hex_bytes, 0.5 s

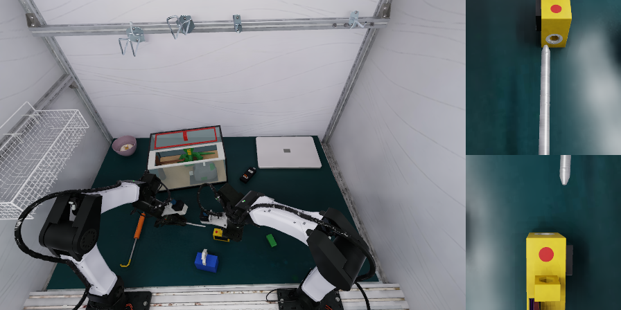R -39 782 334, -34 94 6, 17 0 99, 3. L -207 801 381, 75 64 -15, -19 0 -98, 16. Camera 856, -1 74 67, 100 2 0

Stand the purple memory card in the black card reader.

8F19FC4CD7C47FF8B6FFF800800800800800800FFF
